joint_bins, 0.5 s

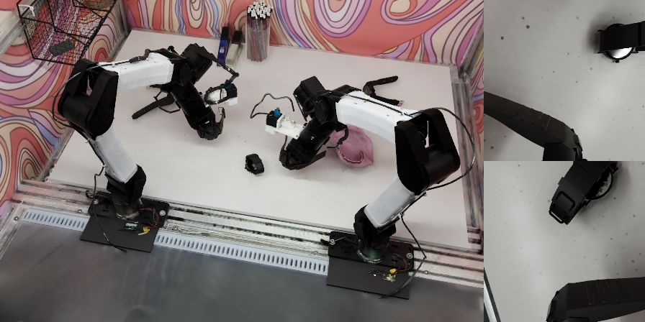R joints 43 75 52 -52 -18 -26, 157 -83 101, -3 41 -91, 94 -29 -16, 16. L joints -24 80 55 -52 20 30, 223 139 100, 6 -41 -91, -84 -51 17, 16. Camera -657 -123 1053, 63 13 -76, 20 -98 0

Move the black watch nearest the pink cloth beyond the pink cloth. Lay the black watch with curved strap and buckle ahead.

128 128 128 128 128 128 0 128 128 128 129 128 128 0
